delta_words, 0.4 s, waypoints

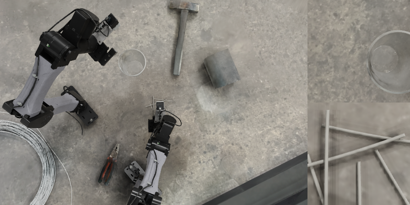R 24 1111 -5, -3 84 55, 100 1 3, 16. L -170 822 250, 34 89 30, 65 0 -76, 92. Camera 1134, 0 100 5, 100 0 0

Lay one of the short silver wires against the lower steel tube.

R right 1 down 11 tipaway 0 open 1
